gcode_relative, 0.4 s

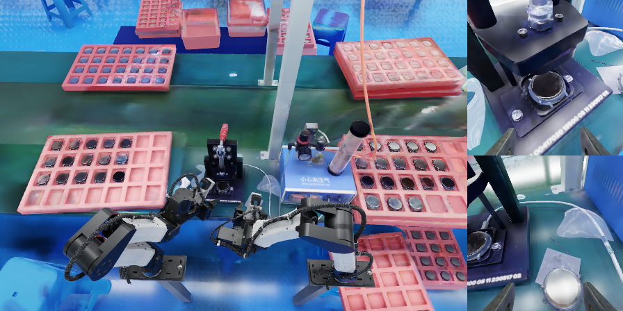R 205 -12 57, 90 -8 -43, -15 -98 -12, 64. L 243 134 55, 68 -54 -50, -61 -79 1, 61. Camera -196 35 978, 56 2 -83, 3 -100 0

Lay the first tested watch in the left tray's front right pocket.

T1 G91 G1 X-0.3 Y-0.9 Z0.9 A-0.3 B-0.1 C0.1 S63.7
T2 G91 G1 X0.6 Y-0.3 Z-0.1 A0.0 B0.0 C0.0 S63.7
